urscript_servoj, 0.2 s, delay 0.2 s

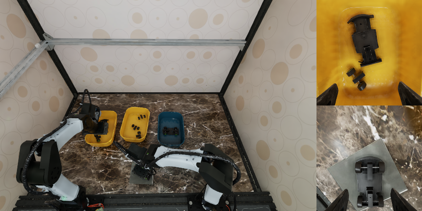R joints 66 99 64 -40 2 6, 153 23 55, 13 24 -96, 86 -51 -1, 64. L joints -3 93 62 -38 0 -3, 363 286 77, 36 -2 -93, 0 -100 2, 90. Camera -116 -44 866, 65 -2 -76, -2 -100 2
servoj([1.1527, 1.7233, 1.1188, -0.6965, 0.0306, 0.1131]) # right
rq_move(80) # right
servoj([-0.0547, 1.6271, 1.0905, -0.6648, -0.0041, -0.0495]) # left
rq_move(8) # left

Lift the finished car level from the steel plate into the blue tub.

servoj([1.1555, 1.7891, 1.0325, -0.5733, 0.0315, 0.1058]) # right
rq_move(79) # right
servoj([-0.0485, 2.0277, 1.4955, -0.6435, -0.0906, -0.2393]) # left
rq_move(41) # left
